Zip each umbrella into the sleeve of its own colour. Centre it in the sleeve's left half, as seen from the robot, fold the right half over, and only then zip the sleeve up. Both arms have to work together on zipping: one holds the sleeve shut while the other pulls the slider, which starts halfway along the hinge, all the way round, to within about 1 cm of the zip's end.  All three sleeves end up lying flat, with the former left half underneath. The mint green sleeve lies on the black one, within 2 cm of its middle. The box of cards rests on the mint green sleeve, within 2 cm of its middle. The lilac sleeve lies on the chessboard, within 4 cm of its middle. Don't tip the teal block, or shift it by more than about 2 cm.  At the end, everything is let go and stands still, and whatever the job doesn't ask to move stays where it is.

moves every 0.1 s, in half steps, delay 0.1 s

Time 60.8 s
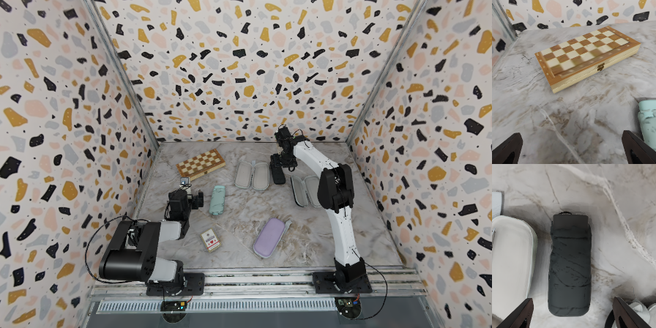C550 R546701412495594533599499516074 L442700377489540591599507508094

hold
hold
hold
R500512503502504499500
R499524506502508499500
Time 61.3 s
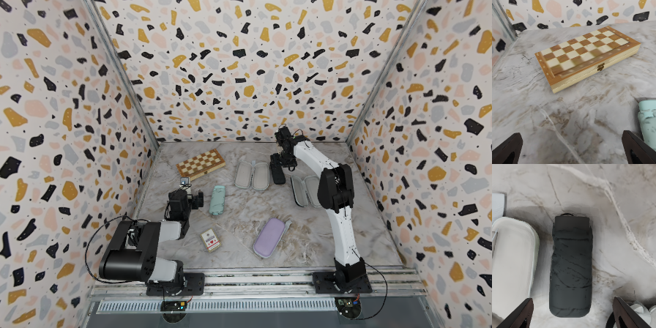C550 R546701413495594533599500516074 L442700377489540591599507508094

R499546508500512500500
R501564507497514500500
R504564502495512497500
R504558499496510495500
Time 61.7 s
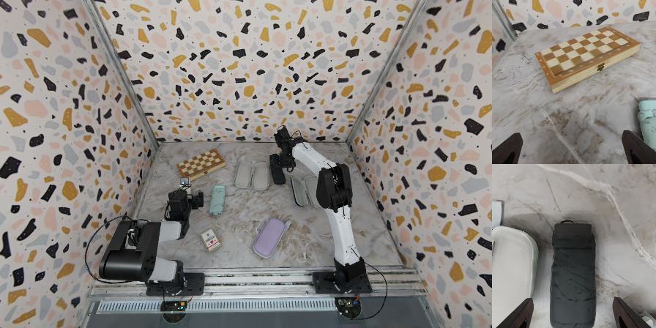C550 R545704415494593535599501514074 L442700377489540591599507508094

R504546499498508497500
R506538501500506497500
R504536499499506496500
R506532495499506496500
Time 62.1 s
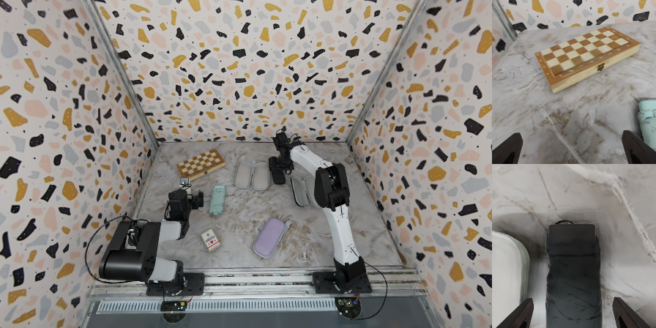C550 R545711416494594534599502512074 L442700377489540591599507508094

R506532495496506495500
R508532494496504495500
R506532495496504495500
R506530495499504496500
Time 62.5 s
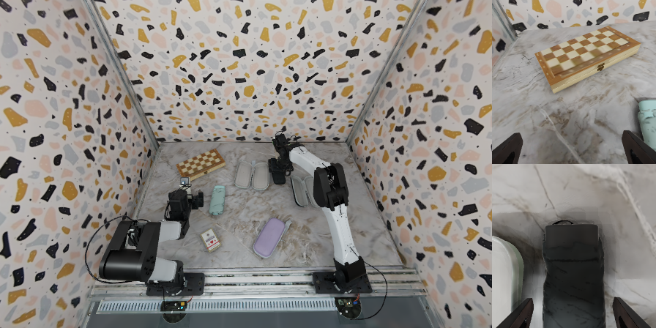C550 R545714416495594534599501511074 L442700377489540591599507508094

R506526495
R508522494499504496500
R507516492496504495500
R508516491496504495500
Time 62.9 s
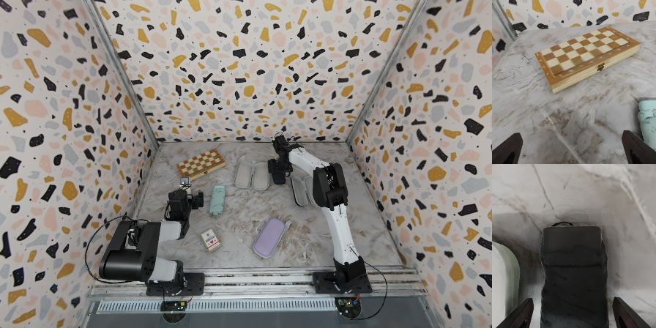C550 R544716417494594535599502511074 L442700377489540591599507508094

R508516491496504495500
R508512491496504495500
R507510492
R505508493
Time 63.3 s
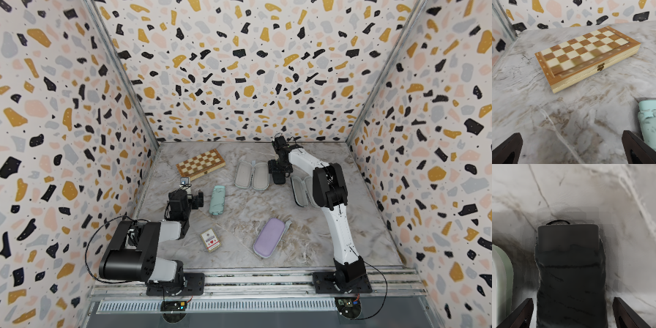C550 R545717417496594534599500510074 L442700377489540591599507508094

R502506493
R501504494
R500502497
hold
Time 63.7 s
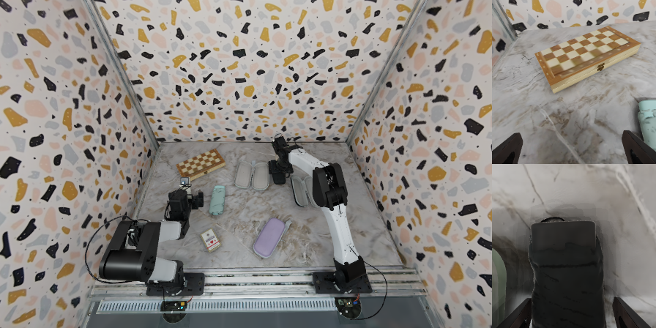C550 R546718416497594534600500509074 L442700377489540591599507508094

hold
hold
hold
hold
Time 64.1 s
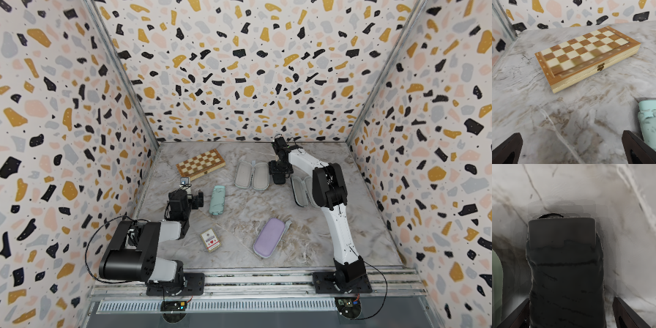C550 R546718416498594533600499509074 L442700377489540591599507508094

R498496501
R498496501
R498496501
hold
hold
R498496501
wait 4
R498496501501500502460
R498496501501500502460
R501498502503500500460
R498496501503500500460
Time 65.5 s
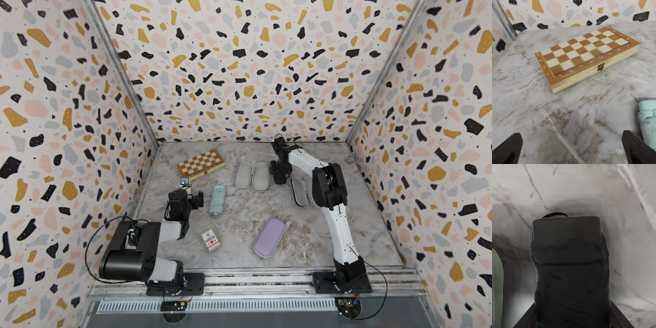C550 R546718416498594533600499509054 L442700377489540591599507508094

R500496503503500500460
R500496503501500502460
R501482502
R498468501
R497438500
R499408498
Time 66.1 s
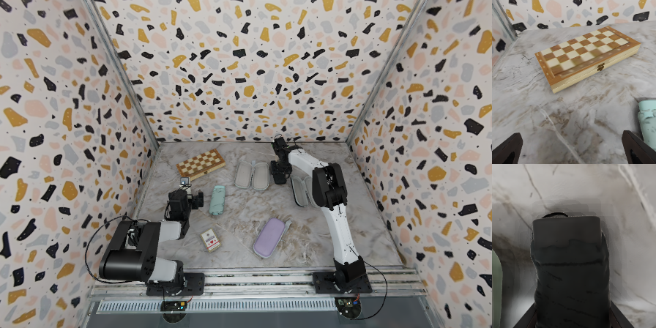C550 R546718416498595532600499509054 L442700377489540591599507508094

R500382487500500510490
R503368478502502519490
R518370448499504534490
R535372432499506544490
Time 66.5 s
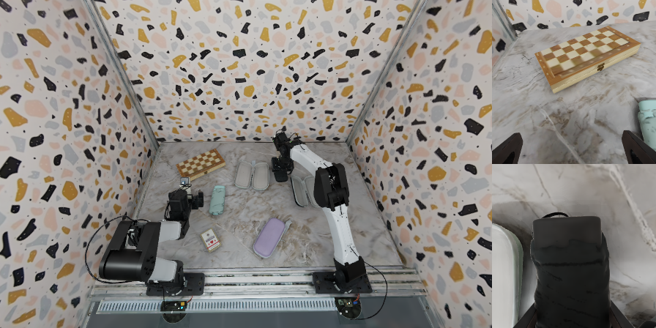C550 R546711414497595530600501510054 L442700377489540591599507508094

R550398425499506547490
R550422438503504549490
R539442452506502546490
R531458455509498547490
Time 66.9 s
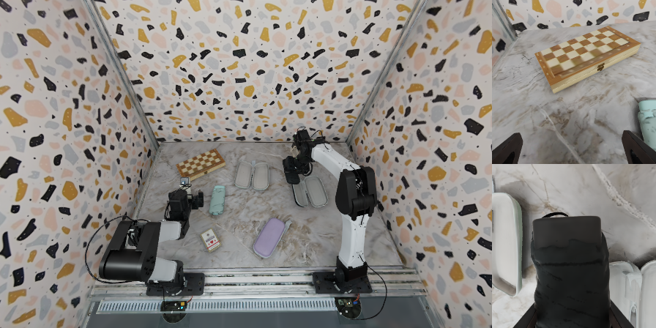C550 R557697400480595526598520501054 L442700377489540591599507508094

R529462459513496546490
R526462465516494543490
R507456487519492534490
R498458494521492530490
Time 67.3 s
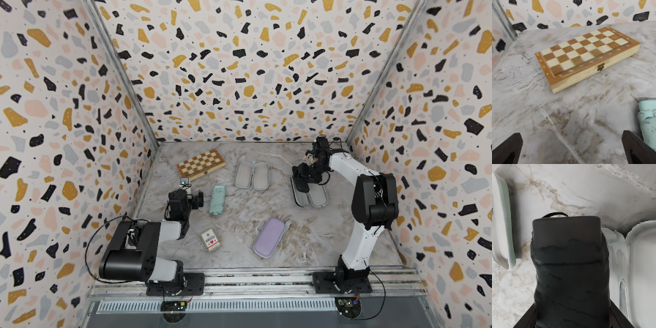C550 R567697390465591524593537496054 L442700377489540591599507508094

R496464495521490527490
R499470486517490525490
R504468489517492522490
R503466498519494521490
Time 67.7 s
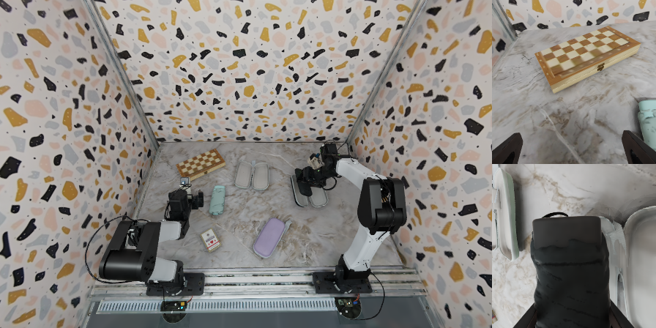C550 R569698386458587526589545497054 L442700377489540591599507508094

R496464501518492519490
R491464502516492518490
R493464501515492516490
R495466497515494516490
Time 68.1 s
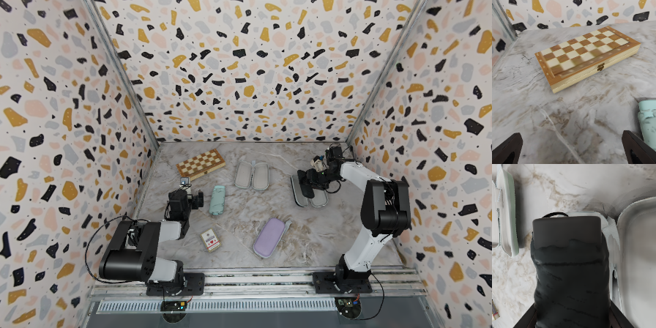C550 R571698385454584528588548498054 L442700377489540591599507508094

R496468495515494516490
R493466501515494513490
R489464506514492512490
R487462510514492512490
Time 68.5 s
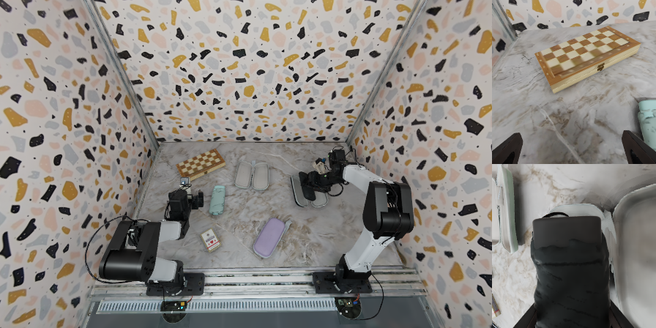C550 R572699383452583529586551497054 L442700377489540591599507508094

R487462510513492510490
R489462511513494510490
R489464511513494510490
R490466510512496509490
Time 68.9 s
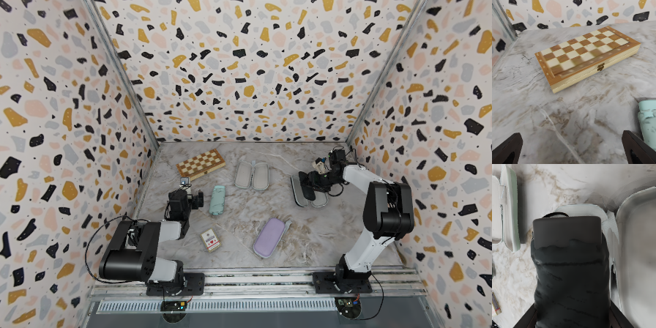C550 R572698383451582529586552499054 L442700377489540591599507508094

R493472511509496505490
R496484508507498502490
R498492507
R501496504
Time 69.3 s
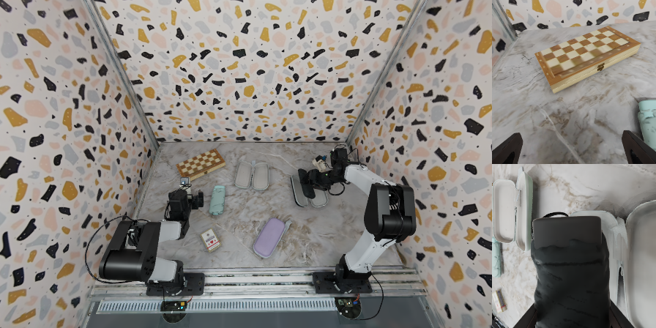C550 R570694383447579531584555503054 L442700377489540591599507508094

R501498504
R500498503
R501498502
hold
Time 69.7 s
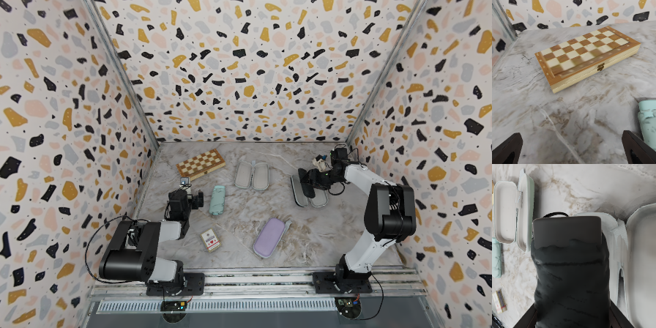C550 R570694384447579532584555504054 L442700377489540591599507508094

hold
R501510502
R502522503
R502544503
R503564500
R503566495493502501490
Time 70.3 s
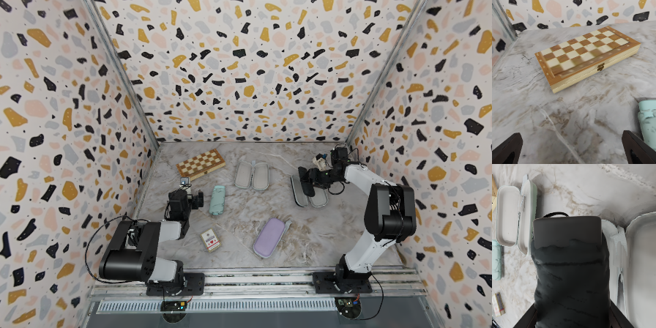C550 R571694385447578534584555505054 L442700377489540591599507508094

R500576490490500500490
R495574491490502500490
R495566491490502500490
R491564489490502500490
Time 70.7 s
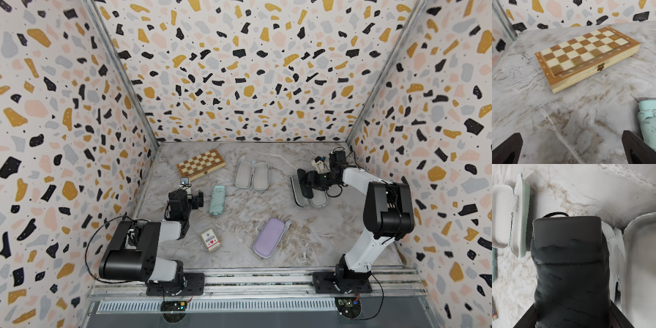C550 R571699386447577536584554506054 L442700377489540591599507508094

R491560489490502500490
R490560487488502501490
R488560484487502500490
R488560484487502500490
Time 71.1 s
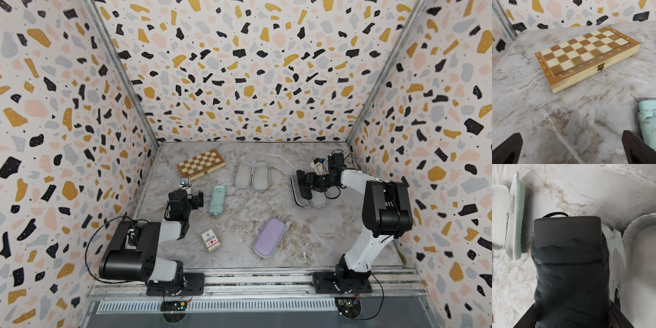C550 R570702387447576537584555506054 L442700377489540591599507508094

R488558481487502500490
R486560483487502500490
R491556482486502498490
R494552482486502498490
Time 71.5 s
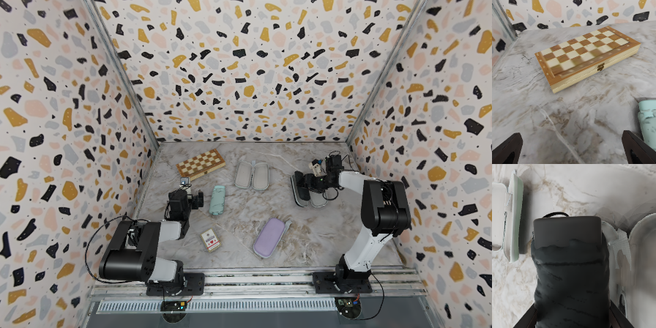C550 R569704387447576537583555507054 L442700377489540591599507508094

R496546482486502498490
R499546483486502498490
R500546480486502498490
R500546480486502498490
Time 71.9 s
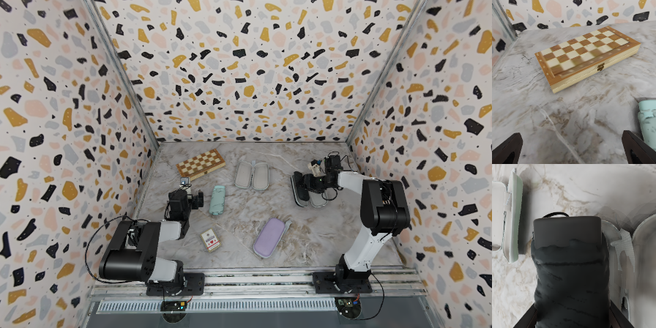C550 R568705387446576537583555507054 L442700377489540591599507508094

R499540483488502497490
R500524487492502499490
R502510496
hold
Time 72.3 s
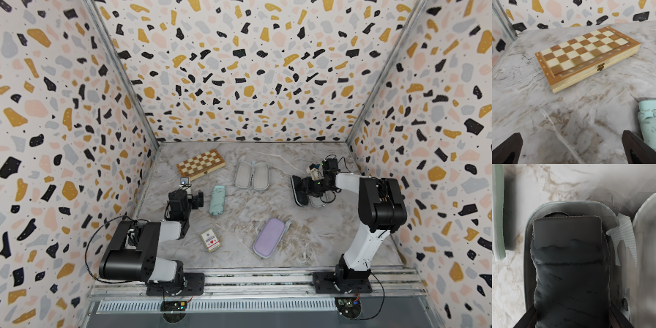C550 R567710384447578532583555503054 L442700377489540591599507508094

hold
hold
hold
R502498499500500500514
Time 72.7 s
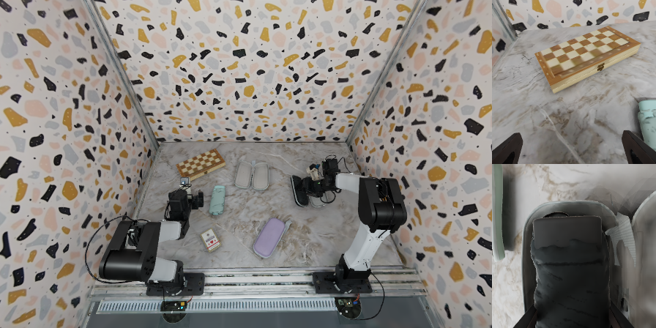C550 R567711384447578533583555503054 L442700377489540591599507508094

R502498499500500500512
R502496499500500500511
R503498498
R506486498
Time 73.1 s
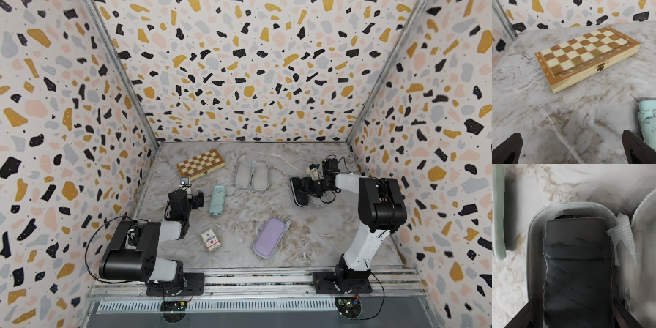C550 R567710385446578533583556503065 L442700377489540591599507508094

R509474498
R516450498
R523428497
R534402498502498493507
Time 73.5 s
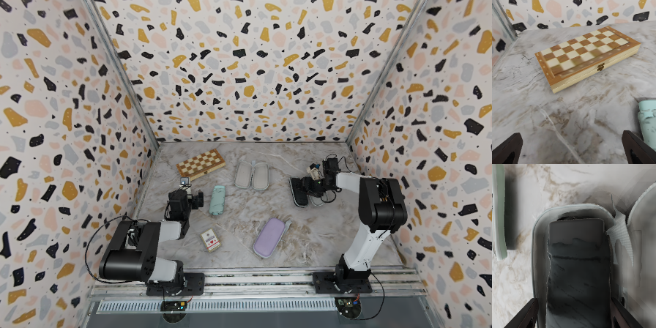C550 R568709385447578532583556502065 L442700377489540591599507508094

R539392498503498488507
R558396490498496478516
R576406481495498471513
R580440473492498473515
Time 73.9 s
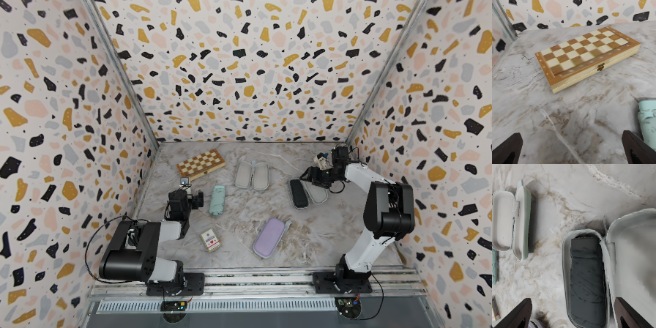C550 R573695388449578536585553504077 L442700377489540591599507508094

R569472468490498477508
R550494466489496483500
R537498473492494486500
R530492484496494488500
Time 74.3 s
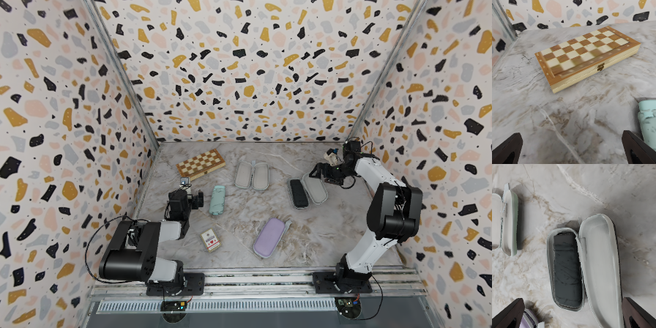C550 R584689386458584535590543503091 L442700377489540591599507508094

R525490490498496491500
R524492491498498491500
R523496490497498492500
R524498491497498492500
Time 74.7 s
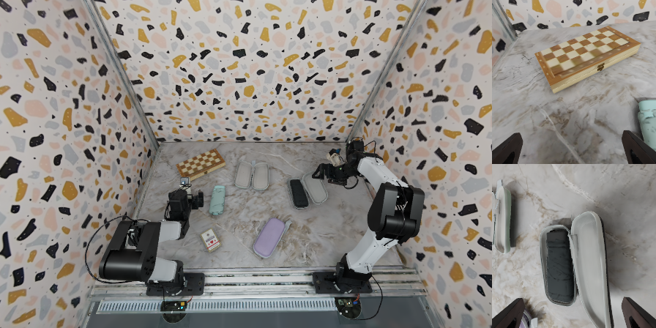C550 R587688386460585534591541504091 L442700377489540591599507508094

R525498493497498492500
R519496495498498494500
R513496494
R509498493
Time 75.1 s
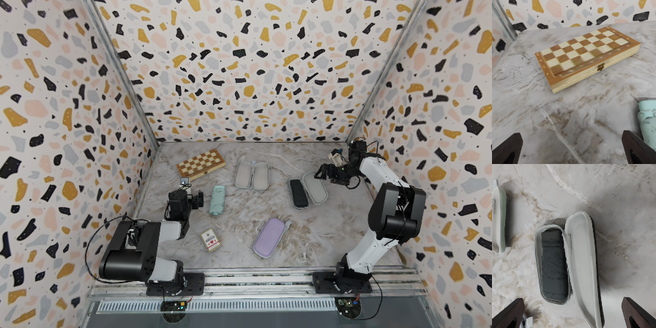C550 R590688385462586535592539504091 L442700377489540591599507508094

R508498494
R508498494
R508498494
R506500495
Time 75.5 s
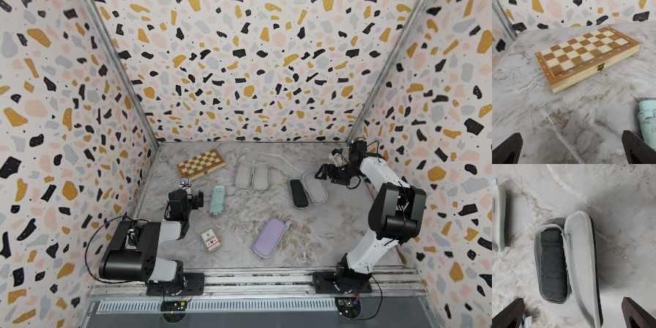C550 R590688385463586534592538504091 L442700377489540591599507508094

R503502495
R500504497
hold
hold
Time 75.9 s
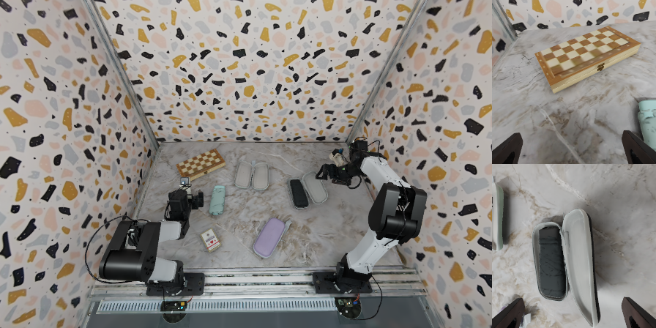C550 R591688384463587533593538504091 L442700377489540591599507508094

hold
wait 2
R498508507500490500500
R496516514500482500500
R491540517500480503500
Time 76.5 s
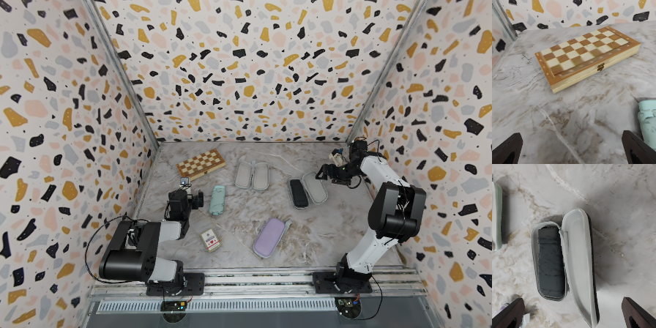C550 R591688385463587532593537505091 L442700377489540591599507508094

R486560514501484507500
R483574508501488512500
R481582502503492513500
R468564498503496513500
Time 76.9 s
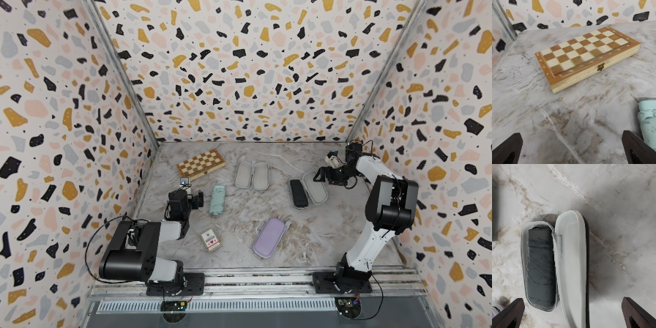C550 R591696387461588528592537511091 L442700377489540591599507508094

R453540499504498512500
R443496502507498502500
R437466501506498495500
R434446496507500487500
